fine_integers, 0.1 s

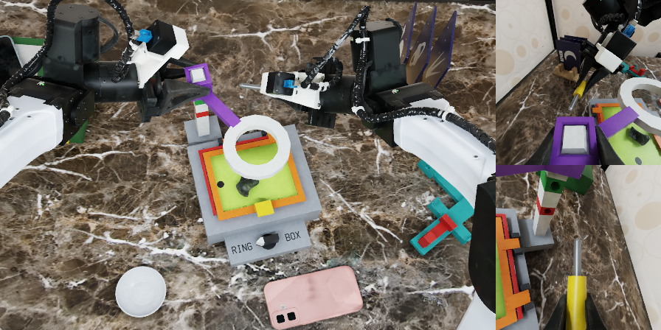R 444 -72 129, 39 72 -57, 88 -11 47, 17. L 420 58 194, 24 -93 -29, -97 -24 -3, 34. Camera -3 7 850, 40 -3 -92, 0 -100 4
44362,-7214,12893,-17463,-19389,-13276,1689,41960,5834,19358,16210,-12918,12295,3405

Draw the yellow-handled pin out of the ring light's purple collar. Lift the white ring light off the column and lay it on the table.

45697,-10532,10179,-21940,-15344,-11895,1344,41961,5834,21411,16221,-12957,12336,3114
